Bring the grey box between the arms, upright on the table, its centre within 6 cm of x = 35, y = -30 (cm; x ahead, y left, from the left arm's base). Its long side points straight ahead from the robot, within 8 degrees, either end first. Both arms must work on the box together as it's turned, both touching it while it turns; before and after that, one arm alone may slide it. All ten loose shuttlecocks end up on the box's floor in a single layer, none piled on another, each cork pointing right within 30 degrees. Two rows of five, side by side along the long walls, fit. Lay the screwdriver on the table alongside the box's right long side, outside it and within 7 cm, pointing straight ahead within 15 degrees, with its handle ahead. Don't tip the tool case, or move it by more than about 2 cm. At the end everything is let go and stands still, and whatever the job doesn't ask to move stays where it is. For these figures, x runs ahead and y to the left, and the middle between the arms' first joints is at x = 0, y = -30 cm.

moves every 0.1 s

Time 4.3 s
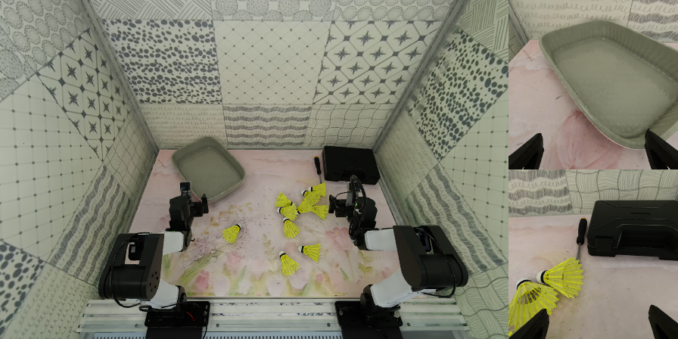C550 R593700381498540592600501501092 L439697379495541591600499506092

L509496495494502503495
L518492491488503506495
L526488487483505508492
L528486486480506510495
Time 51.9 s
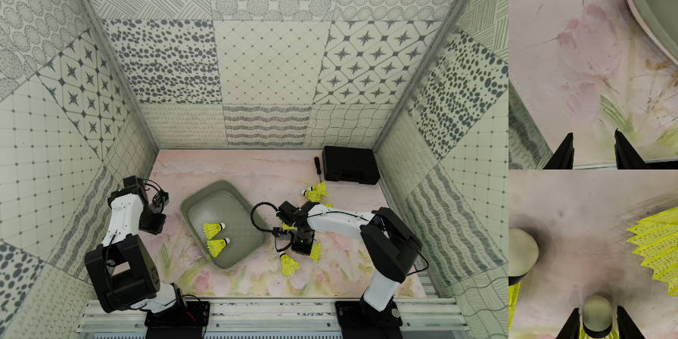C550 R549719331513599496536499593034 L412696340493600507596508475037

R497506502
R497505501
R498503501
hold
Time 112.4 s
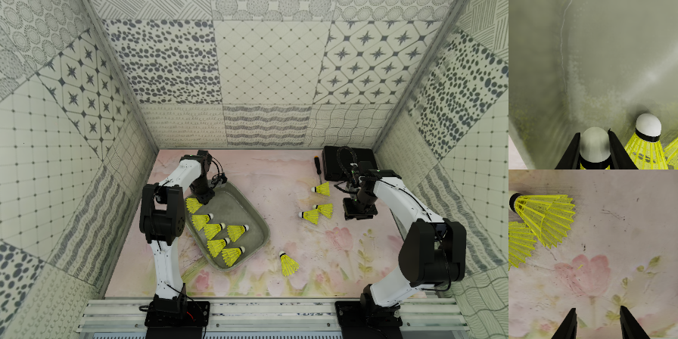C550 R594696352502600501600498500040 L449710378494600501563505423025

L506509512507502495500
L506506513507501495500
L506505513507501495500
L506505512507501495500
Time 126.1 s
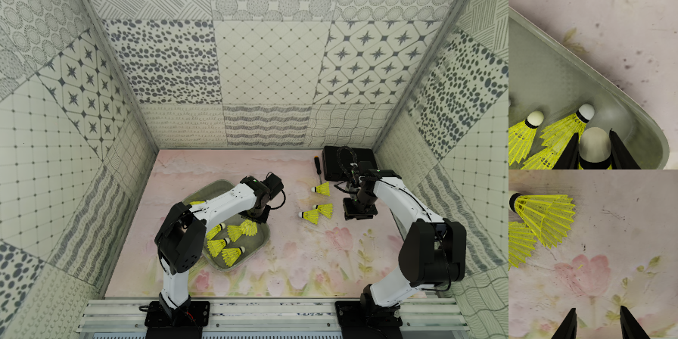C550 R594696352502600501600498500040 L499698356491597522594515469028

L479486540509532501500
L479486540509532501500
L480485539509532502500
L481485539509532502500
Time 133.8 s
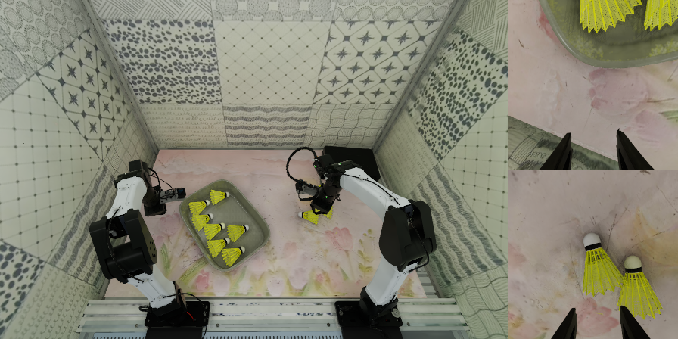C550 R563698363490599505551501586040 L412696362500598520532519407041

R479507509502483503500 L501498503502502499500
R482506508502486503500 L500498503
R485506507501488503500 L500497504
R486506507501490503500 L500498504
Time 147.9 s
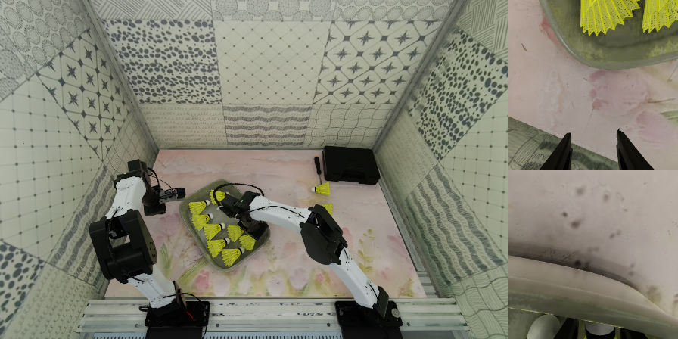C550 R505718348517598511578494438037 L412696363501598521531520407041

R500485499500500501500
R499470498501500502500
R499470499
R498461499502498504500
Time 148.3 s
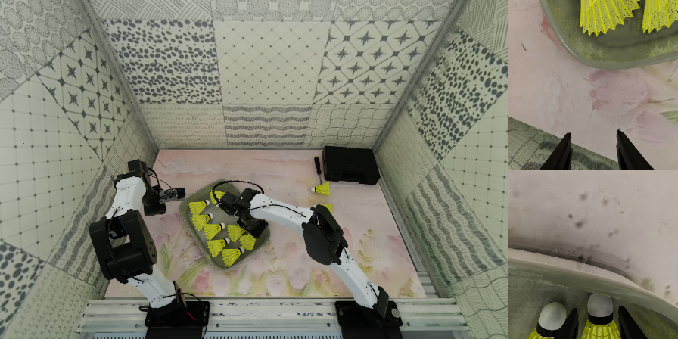C550 R504713348516598511578495437037 L412696363501598521531520407041

R499454499502497504500
R498449499502496505500
R496452506503489506500
R496459511502482507500
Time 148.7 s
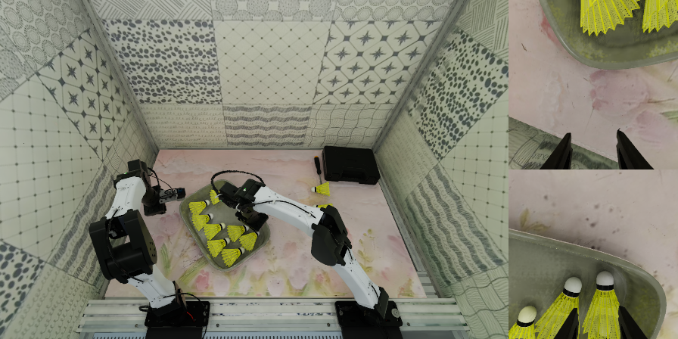C550 R502700349509598516581502441037 L412696363501598521531520407041

R495473516502477507500
R493482520502474507500
R492490524503473508500
R488492526504471509500
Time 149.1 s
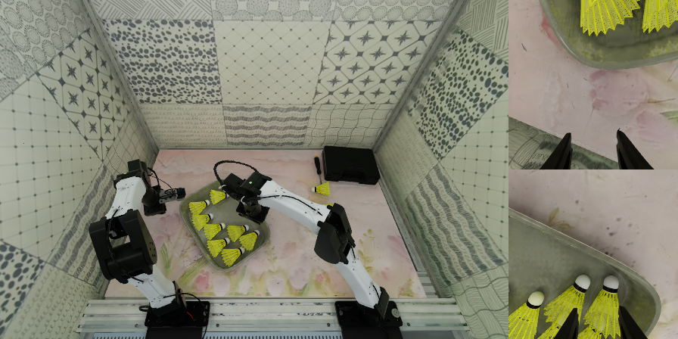C550 R502696355502598518591505460037 L412696363501598521531520407041

R486494526505470510500
R485496526506470510500
R485497524506473510500 L513501493499499500500
R485496522506475509500 L527502486499497501500
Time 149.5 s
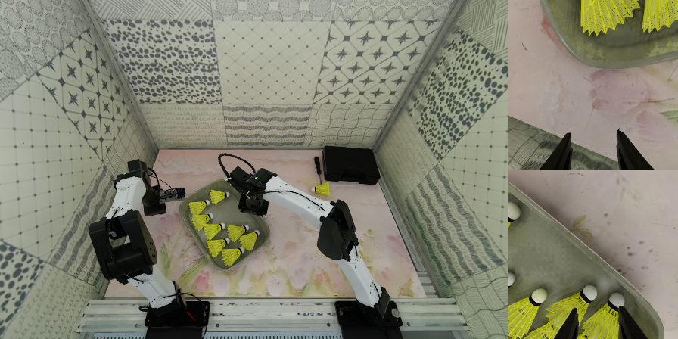C550 R500697361492598519598511483037 L413696362500598522532520407041

R484494521507477509500 L538503479499496501500
R485494519507479509500 L544504476498495500500
R486496519507480508500 L541505476498493500500
R488496519507480508500 L539507475498491500500
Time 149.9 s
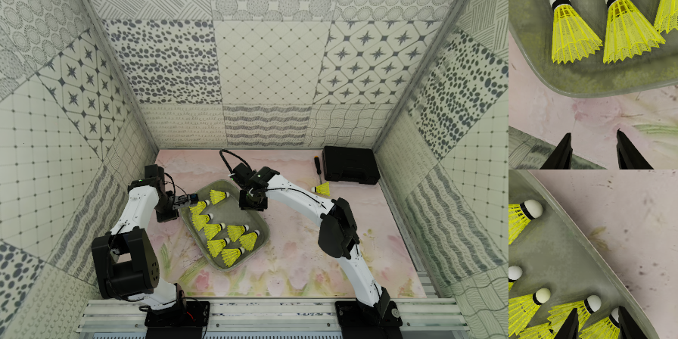C550 R498698366485597521599515502037 L427695355499598521532521408041

R489494516506484508500 L529507480498491500500
R489495516506484508500 L529506481498491500500
R488495516507484508500 L530507481498490500500
R487495518508482508500 L536508476497491500500
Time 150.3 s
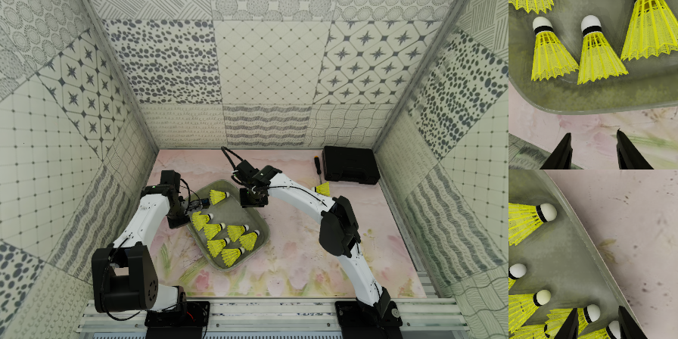C550 R497699370479595522597518515037 L437695350497598521536521409041

R488495516507485507500 L530507479497492500500
R488494517508485508500 L528507478497491501500
R488496518508484508500 L529508476497490501500
R487497519508483508500 L535509472496490501500
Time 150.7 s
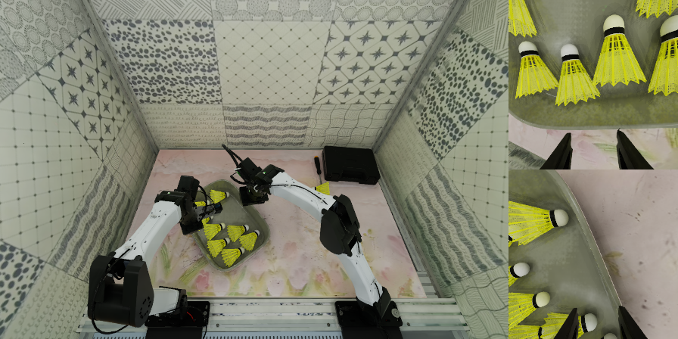C550 R495699373473593524594520528037 L449695345496598521539521411041

R488496517508486507500 L527507476497491501500
R487497517508485507500 L525508476497489501500
R487500517508484507500 L526508475497489502500
R487502518509483507500 L532508472496489502500
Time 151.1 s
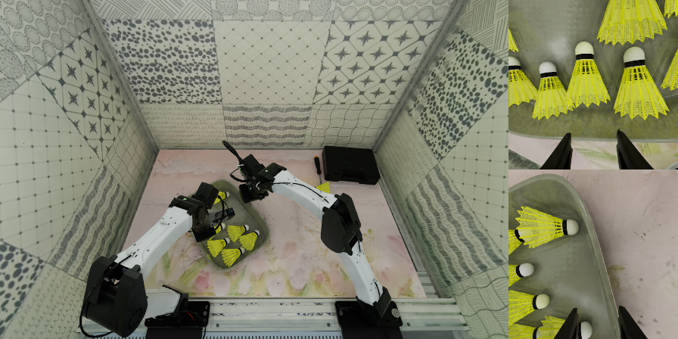C550 R494697377467591526589521540037 L460696339496598521543521412041

R488504517508486506500 L525507476497491502500
R489506516508486505500 L523508477497489503496
R488507516508486505500 L524508477497488503500
R487509517508485505500 L530508475497489504500
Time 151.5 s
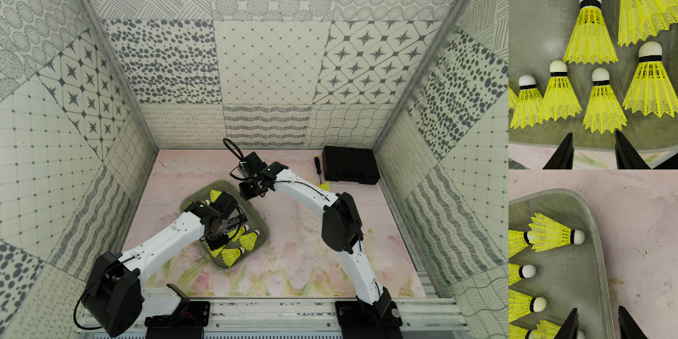C550 R493696381461588528583520551037 L471696332495598520547520414038

R489511515506487505500 L524507480497490503500
R491512511504490504500 L524505482498489503500
R491510508502493504500 L527503482499489503500
R491509505502495504500 L531504481499490504500
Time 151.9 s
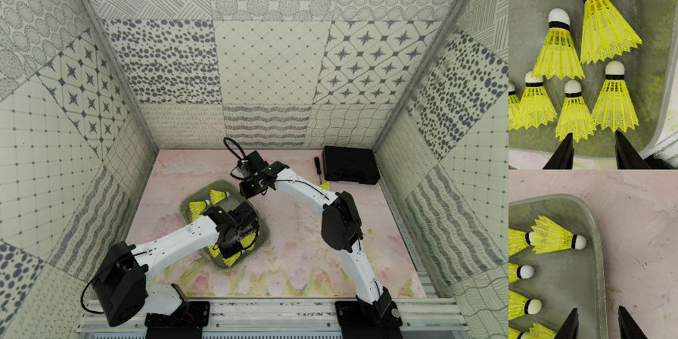C550 R492697383459587528580519557037 L481697326493598517551518416038

R492509505501496503500 L526504483499491504500
R492510505501496503500 L519504486500490504500
R494509504501497503500 L514503488500491504500
R496505504 L512504489500493504500
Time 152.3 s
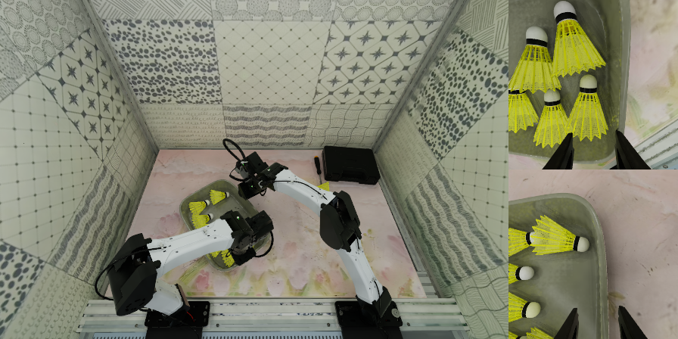C550 R491699383456586527578521560037 L490697321492598516555518418038

R498501503 L510504491500494504500
R498498502 L507504492500495504500
L505504493500496504500
L504504494500496505500
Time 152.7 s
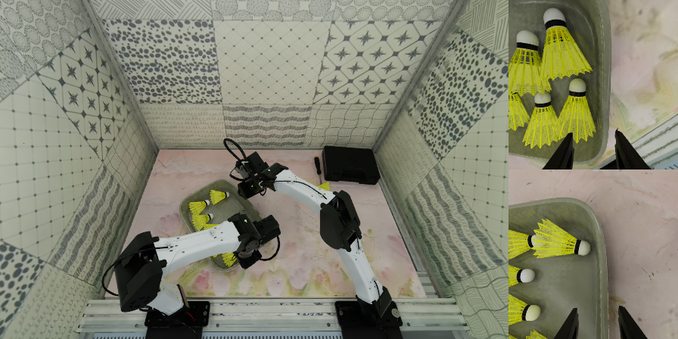C550 R490699384454584528577521560037 L493698319492598516558518420038

L504504495500497505500
L505504495500497505500
L503504495500498505500
L501504496500498505500
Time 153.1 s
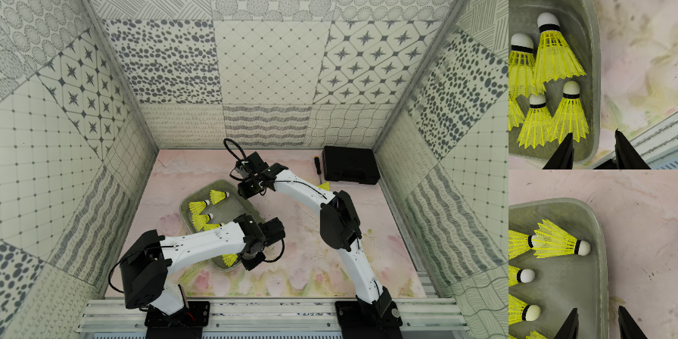C550 R490699384454584528577521561037 L496698318491598516559518421038

L498504497500498504500
L497504498501499504500
L496504498501499504500
L496504498500499504500
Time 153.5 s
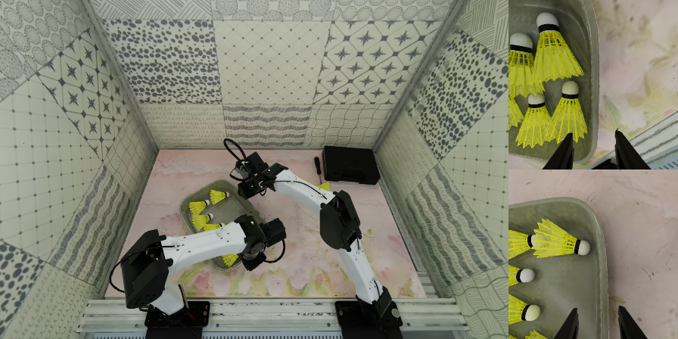C550 R490699384454584528577521560037 L496698318491598516560518422038

L496504498500500505500
L496504499500500504500
L497503499500500503500
hold
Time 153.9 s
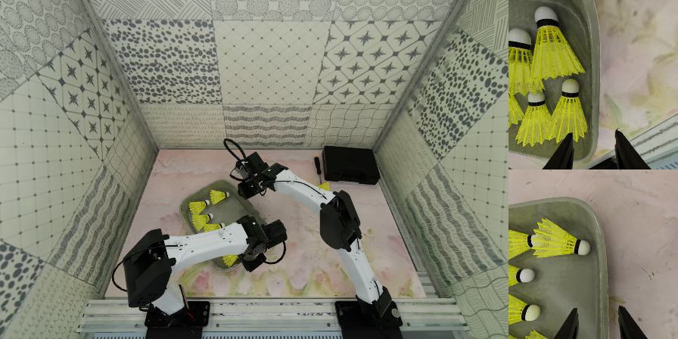C550 R490699384455585528577521560037 L495699317488598516560520422038

hold
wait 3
R497509503 L499510501
R493516505 L498518503
R491522507 L498524503
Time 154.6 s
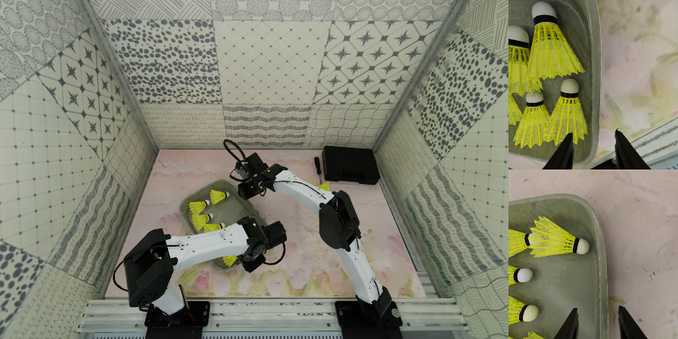C550 R490702384455585527577521560037 L495701317486598515559520422038

R490522508 L498523504
R489515509 L501519505
R488505510503501502500 L502515507
R487500511503501503500 L501513507
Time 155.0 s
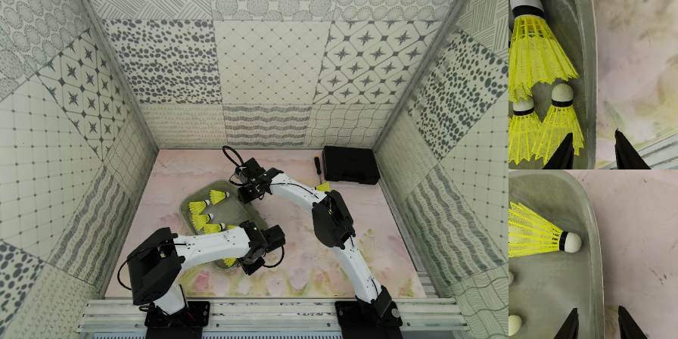C550 R489709385457587525578521559037 L494706317486598515559520422038

R487498510504500503500 L500512506
R488500508503500503500 L499512505
R489502507503500503500 L498512505
R488502507503500503500 L498512505
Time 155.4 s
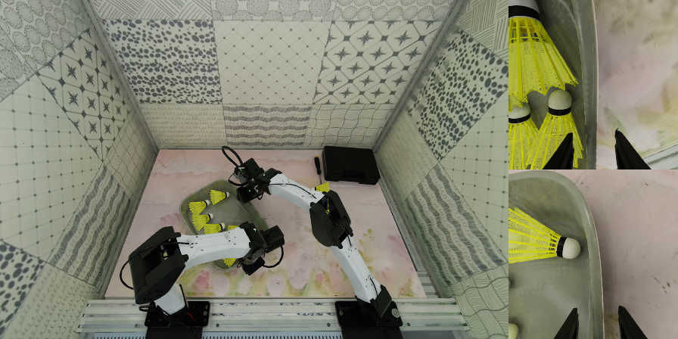C550 R488711386457587525578521559037 L494709318487598515560520422038

R489499507503500503500 L498509504
R490497506503500502500 L499506504
R490494505503500503495 L499504503500501500495
R490493505503500503495 L498504503500501500495
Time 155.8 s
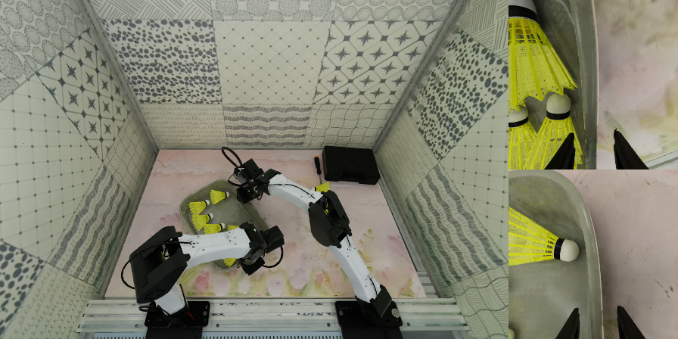C550 R488712387457587526578521559034 L494710318487598516560520422035

R491494504503500502493 L498504503500501500493
R491494504503500502493 L498503503500501500493
R492494504502500502493 L498503502500501500493
R495497503501500501493 L499502501500501500493
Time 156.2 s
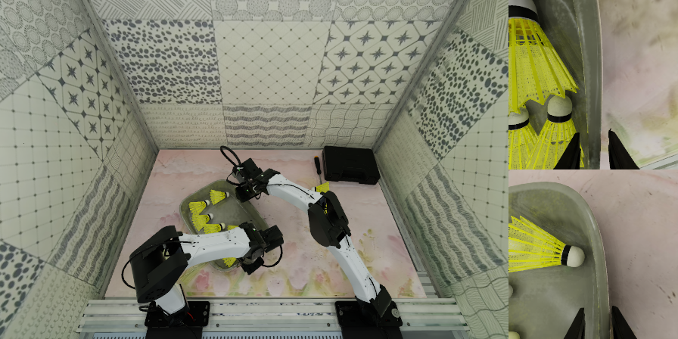C550 R486711387455585527577521560024 L494711319487598516559520422025

R498500502501500501493 L499502501500500500493
R501501500500500500493 L500501501500500500493
R501502499500500500493 L500500500500500500493
R501502498499500500493 L500500499500500500493
